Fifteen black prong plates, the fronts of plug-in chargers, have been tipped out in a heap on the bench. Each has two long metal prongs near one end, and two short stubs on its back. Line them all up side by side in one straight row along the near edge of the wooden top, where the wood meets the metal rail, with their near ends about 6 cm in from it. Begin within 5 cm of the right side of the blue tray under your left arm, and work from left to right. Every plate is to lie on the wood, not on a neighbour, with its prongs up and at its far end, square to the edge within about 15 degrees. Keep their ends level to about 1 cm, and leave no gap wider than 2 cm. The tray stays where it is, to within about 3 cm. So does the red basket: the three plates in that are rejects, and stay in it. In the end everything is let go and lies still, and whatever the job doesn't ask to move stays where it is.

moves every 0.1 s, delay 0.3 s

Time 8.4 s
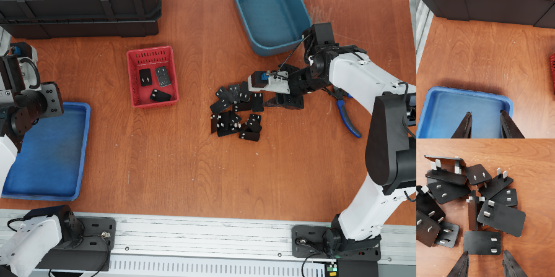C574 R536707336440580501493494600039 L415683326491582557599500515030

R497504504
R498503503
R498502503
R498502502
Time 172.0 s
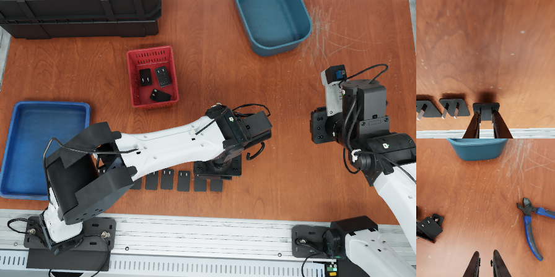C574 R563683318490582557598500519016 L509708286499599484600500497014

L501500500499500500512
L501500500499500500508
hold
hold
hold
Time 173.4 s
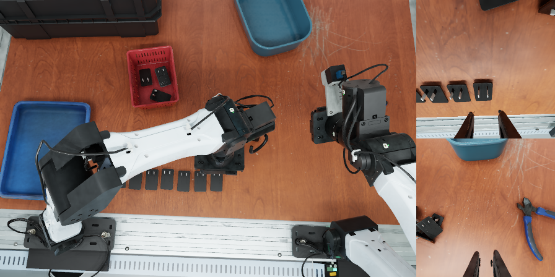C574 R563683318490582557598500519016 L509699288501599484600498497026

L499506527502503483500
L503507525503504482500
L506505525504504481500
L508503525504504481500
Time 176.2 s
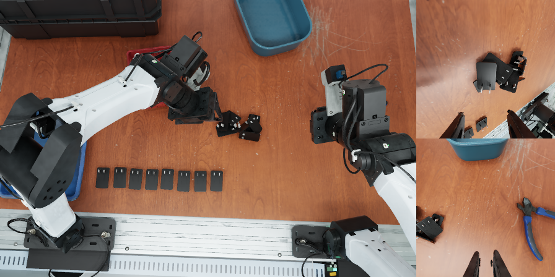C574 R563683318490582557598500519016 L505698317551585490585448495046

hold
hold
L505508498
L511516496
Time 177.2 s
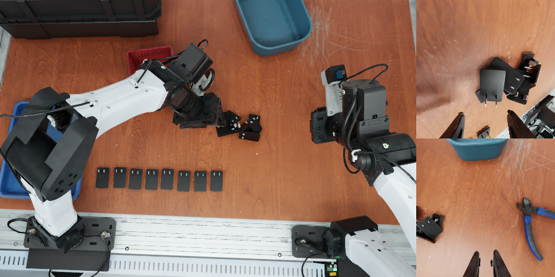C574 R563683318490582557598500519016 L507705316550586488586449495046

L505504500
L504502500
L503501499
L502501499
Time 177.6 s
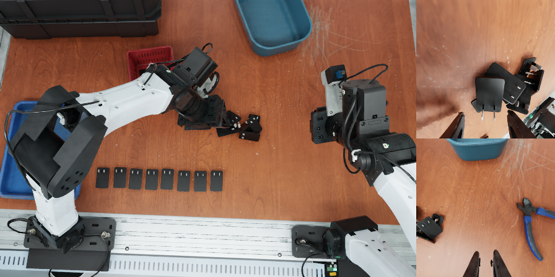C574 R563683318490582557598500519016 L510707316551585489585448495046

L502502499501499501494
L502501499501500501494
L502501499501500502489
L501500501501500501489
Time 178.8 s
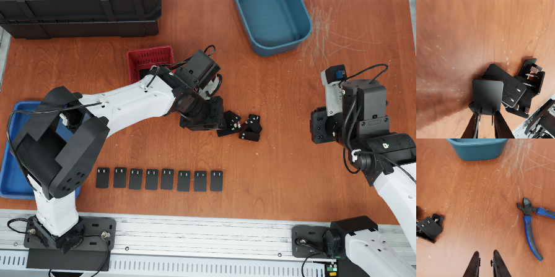C574 R563683318490582557598500519016 L511708316551585490585448495015

L500499501500500500495
L500495500500500500504
L500490500
L500479500
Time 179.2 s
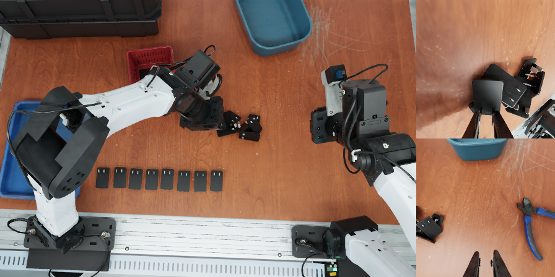C574 R563683318490582557598500519016 L511708316551585490585448495015

L501468501
L501459501
L500453501
L500460500502500498500
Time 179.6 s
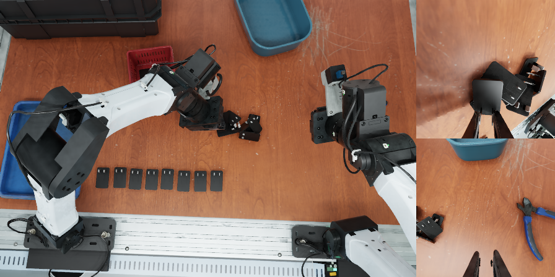C574 R563683318490582557598500519016 L510707316549586489586450496015

L500471499
L499483498
L498488498
L500487499
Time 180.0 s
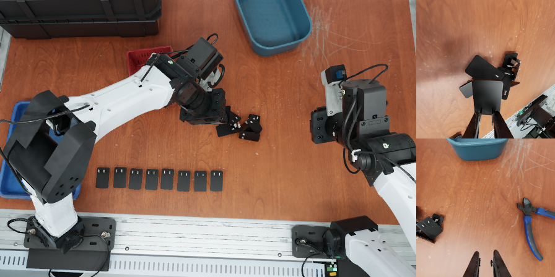C574 R563683318490582557598500519016 L511698316550586489586450496015

L501487500502500497500
L501487501503500497500
L501490501502500498500
L501495500
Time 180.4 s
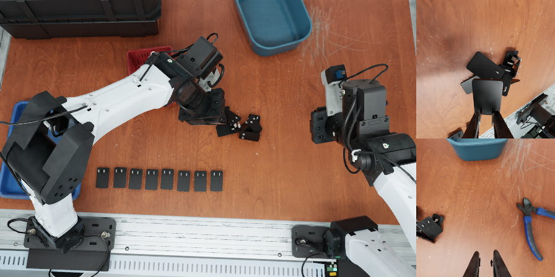C574 R563683318490582557598500519016 L510697316549587488587451496015

hold
hold
hold
hold
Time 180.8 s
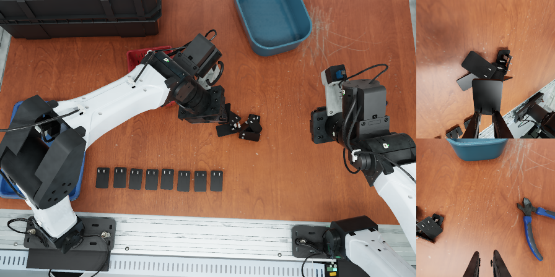C574 R563683318490582557598500519016 L510694316550586490586449495015

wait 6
R491505499495494500536 L500501500512520498500
R482510499490487499536 L500501500524540496500
R475515498487482499519 L500501500535557494500
R471519493485478499500 L500501500540566494500
R471520489484477500500 L500501500543570493500
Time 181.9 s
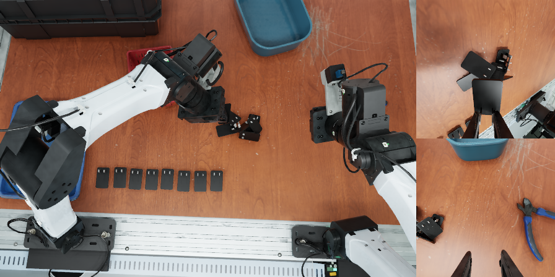C574 R562683319489582556598500520042 L510694316550586490585449486015

R472519488484476500500 L501501501544572493500
R473518488485476501500 L501501502545573493500
R473517487485476502500 L501501502545574493500
R475517486486477503500 L501502502545574493500
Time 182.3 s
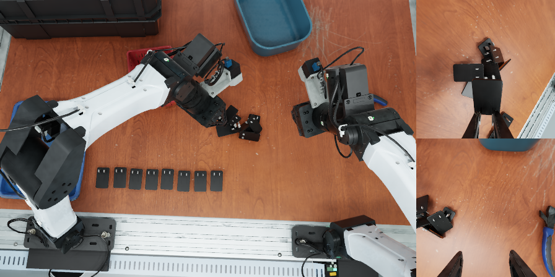C574 R555688320481589542593503537052 L510694315551586490554460426015

R475516485486478503500 L501503501545574493500
R477515484486479503500 L501504501545574494500
R478514484487480504500 L501504500545574494500
R480514484487481504500 L505505490537560500500
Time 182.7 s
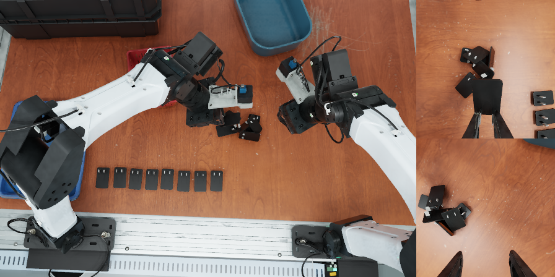C574 R547692321472592526583509555052 L509694316551585491489496401015

R481513483487482504500 L509506479529545505500
R481512482488482504500 L512506470523533510500
R482511482488483505500 L510505468519525512500
R488508482490488504500 L505504470517520513500
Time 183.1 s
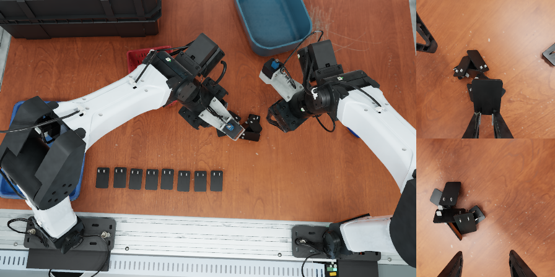C574 R541696321466593513572517567052 L510694315550586491433532433015

R493506483491492502500 L501503473516517514500
R496504483493495501500 L499502475515515514500
R497503484493496501500 L500501476514514514500
R498503484493497501500 L501500479513513513500
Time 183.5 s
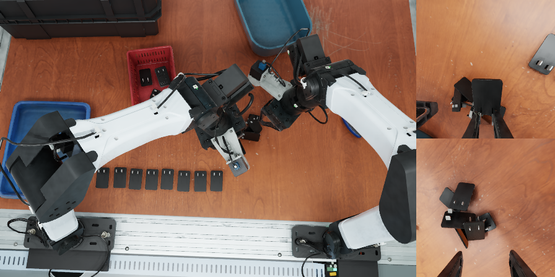C574 R537699321462592504563523574052 L516696304539592495414534461015

R498504485493497501500 L502499481512513512500
R499504487494497500500 L501503483511512512500
R499503490496498500500 L500508483509512514500
R500501494 L499514485508511514500
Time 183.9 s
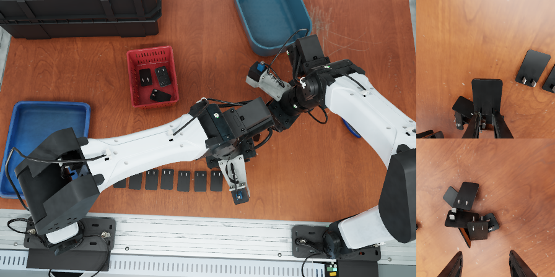C574 R536698320461592502561524576052 L518697294527596502406527480015

R500500498 L498518487507511515500
L495521492506509513500
L495522497505507510500
L494522501503505507500
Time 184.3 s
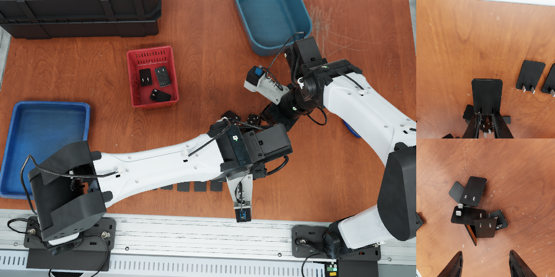C574 R536699317461592497559528576052 L521697288519598509402520495015

L495521502502503505500
L494519501501502505500
L491520500500501505500
L488520500500501505500
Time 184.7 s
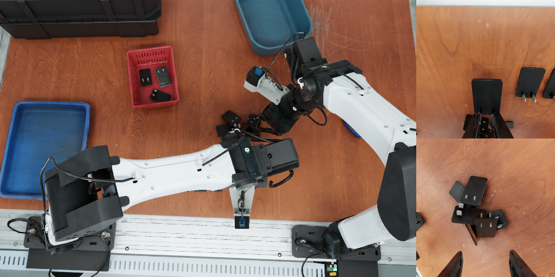C574 R536699317461592497559528576052 L521701286513598512401513501015

L486520500500501505500
L486519501500501504500
L487517502500501503500
L489514501500501503500
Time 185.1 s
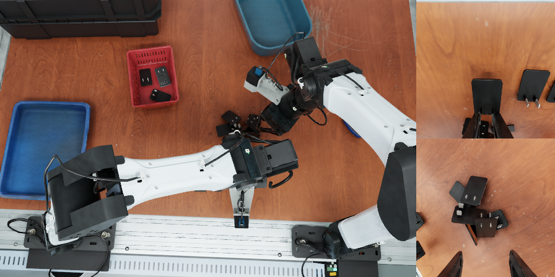C574 R536699317461592497559528576052 L521703287512598512401512502014

L492510501
L494507502
L493507502
L492507501
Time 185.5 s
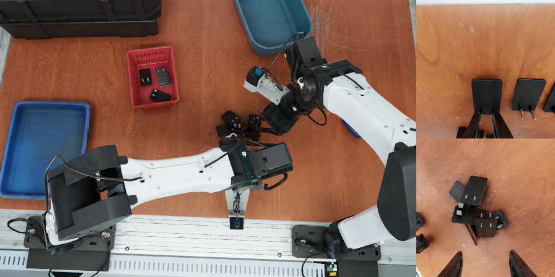C574 R536699317461592497559528576052 L519707286511599512401511503014

L492507501
L492506501
L494504502
L496503502
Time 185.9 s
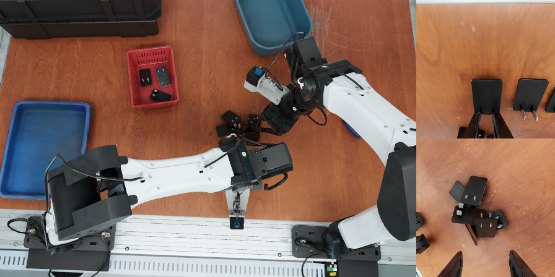C574 R536699317461592497559528576052 L519707286511599512401511503014

L498502501
hold
hold
hold
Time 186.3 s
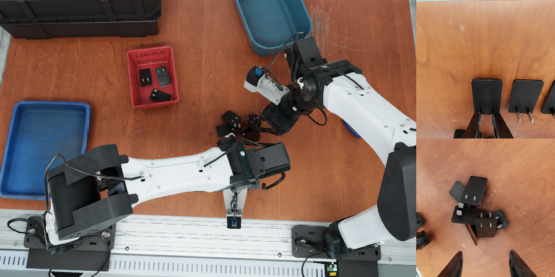C574 R536699317461592497559528576052 L518708287510599512401510503014

L500501499500500500514
L500501499500500500512
L500501499500500500507
hold
hold
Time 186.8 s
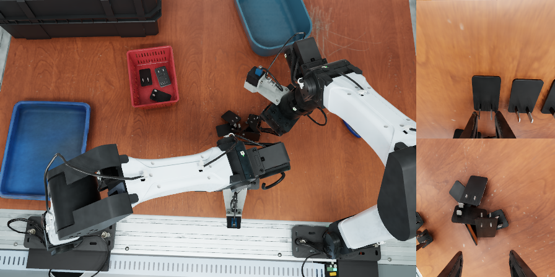C574 R536699317461592497559528576052 L518708287510599513400509503022

hold
L499496499
L499491498
R509495501503507498478 L499478496
R518490502507514496478 L499465495
R525485504510520495488 L500457506497496498500
R527480509514522495500 L501452518495490495500
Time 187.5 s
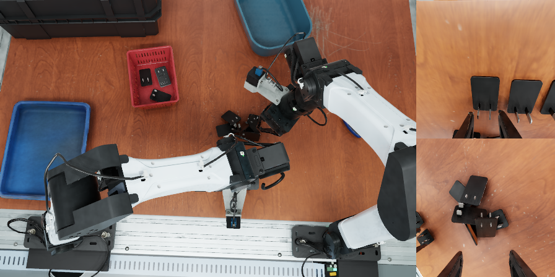C574 R536699317461592497559528576047 L517708286509599512400509503026

R527481512515524495500 L501461528491484494535
R527484512514524495500 L496474535488480495535
R526485512513524496500 L495486534486479496519
R526484513514523497500 L496496530484480497500
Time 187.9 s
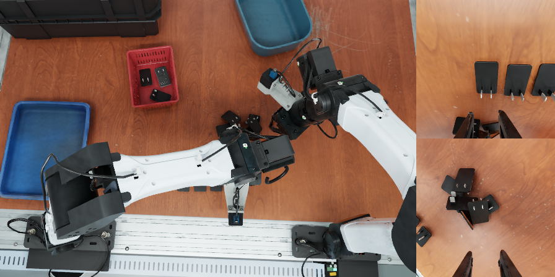C574 R543695315465593510572519567031 L517701289508599511400508499034

R525484513514522498500 L497502524483481498500
R524484512514521498500 L498500522484482498500
R523484513514520499500 L500497521485482498500
R522485513514519499500 L501495520486483498500
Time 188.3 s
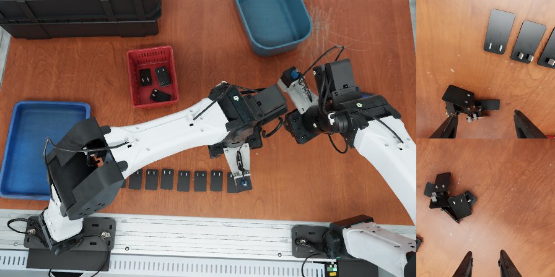C574 R550691315473592527585509552031 L515697303510599503403511476061

R521485513513518500500 L500496518486484498500
R520484513513517500500 L499496516486485499500
R519484513513516501500 L498496515487486499500
R518485512513515501500 L499496513488486500500
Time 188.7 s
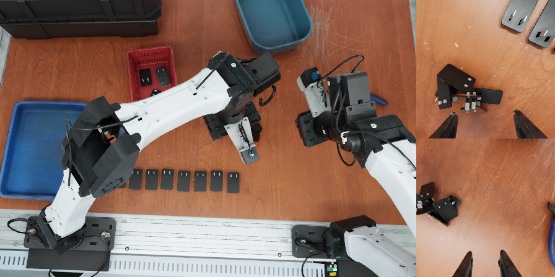C574 R556688315480589541593504537031 L515699313511599494409507459061

R513487512511512500500 L499495505490490500500
R509490512508508500500 L499495503490491500500
R505492512506505500500 L499495502491492499500
R503493511505503500500 L500495504491492499500
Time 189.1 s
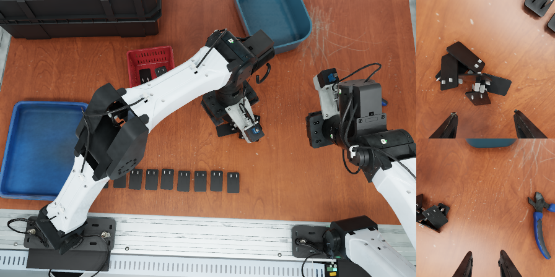C574 R561685315486585551597502524031 L514700321512598487416503446061

R503493510505503500500 L500495503492493499500
R503493510505503500500 L500495502493494499500
R503494509505502500500 L500495501493494499500
R502496506504502500500 L500495502493494499500
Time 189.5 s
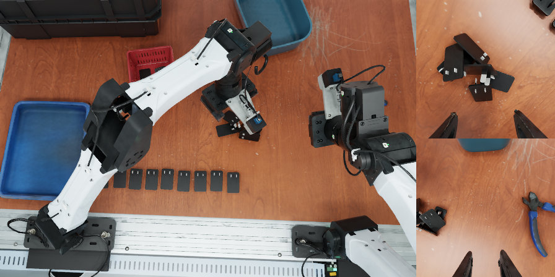C574 R562684316488584553598501521031 L514700324512598483419499441061

R501497504 L501495504493493499500
L500495501494495499500
L500495497494496499500
L500495494495497499500
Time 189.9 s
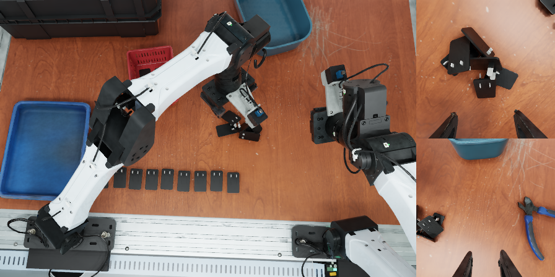C574 R563683318489582556598500519031 L514700326512597480422497437061

R499501498 L501494495496498499500
L502495496496498498500
L502495496496498498500
L502496497497498499500
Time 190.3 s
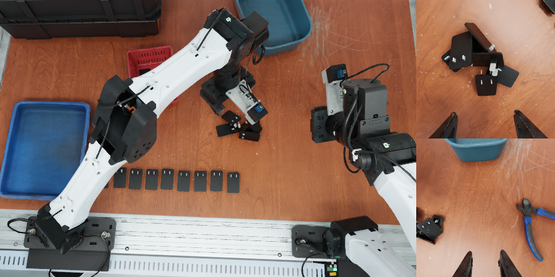C574 R563683318489581557598500518031 L514700327512597479424495436061

L501497498
hold
hold
hold
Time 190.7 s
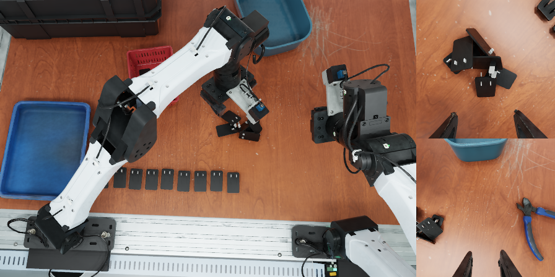C574 R563683318489581557598500518031 L514699326513596477424495435061

hold
hold
L503511498
L506522495501501499500
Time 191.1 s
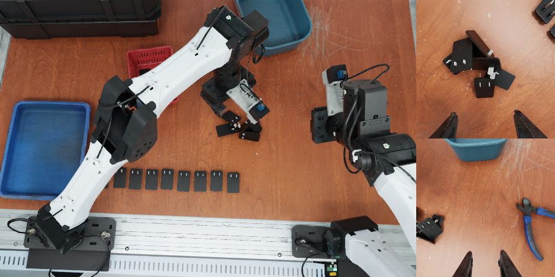C574 R563683318489581557598500518031 L514699325513596475425494434061

L506529493
L507526494
L510510500504501496500
L511500501504501496500
L510495500504502496500
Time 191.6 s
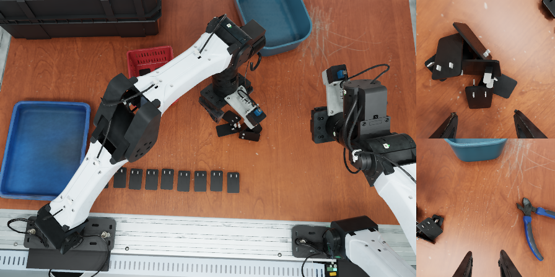C574 R563683318489581557598500518031 L513707324511596473426489434061

L507494498503502497500
L507494497502502498500
L506494496502502498500
L505498495
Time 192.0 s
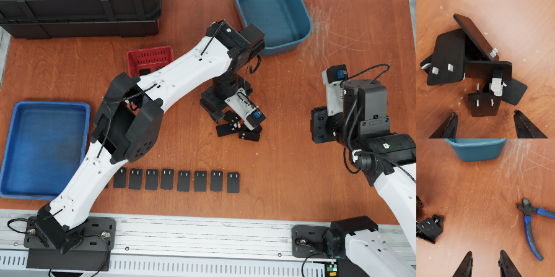C574 R563683318489581557598500518031 L514710325512596474426492433061

L504502496
L504502498
L504502501
L503501501
